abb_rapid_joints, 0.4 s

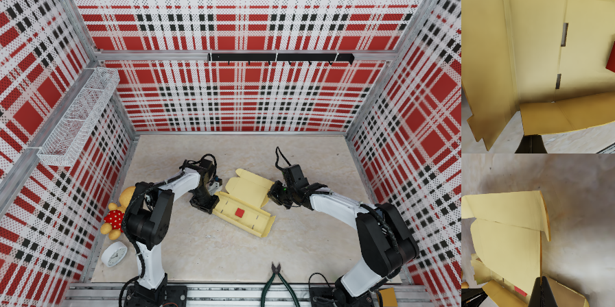R joints 25 97 56 -16 -13 58, 349 -101 73, 38 43 -82, -38 -74 -56, 1. L joints -21 111 74 -56 15 7, 296 147 36, -14 -22 -97, -44 -86 26, 0. Camera -96 57 911, 62 1 -78, 1 -100 0
T_ROB_R: MoveAbsJ [24.9,97.3,55.6,-15.9,-12.9,58.0], vmax, fine, tool0;
T_ROB_R: g_MoveTo 1.4;
T_ROB_L: MoveAbsJ [-21.3,110.9,73.9,-56.0,14.7,6.5], vmax, fine, tool0;
T_ROB_L: g_MoveTo 0.0;

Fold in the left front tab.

T_ROB_R: g_MoveTo 0.0;
T_ROB_L: MoveAbsJ [-24.8,120.5,87.9,-58.4,14.7,2.7], vmax, fine, tool0;
T_ROB_L: g_MoveTo 0.2;
